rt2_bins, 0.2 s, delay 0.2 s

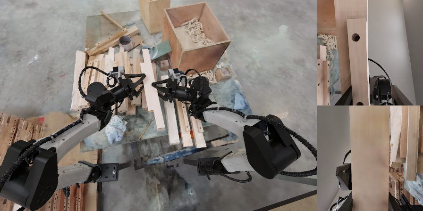R 335 3 228, 28 96 -1, -4 0 -100, 40. L 359 48 252, 51 -86 3, -1 3 100, 50. Camera 57 12 735, 36 -4 -93, -5 -100 2

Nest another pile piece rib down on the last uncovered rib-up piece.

0 127 122 123 112 130 125 255 128 147 131 131 125 130 118
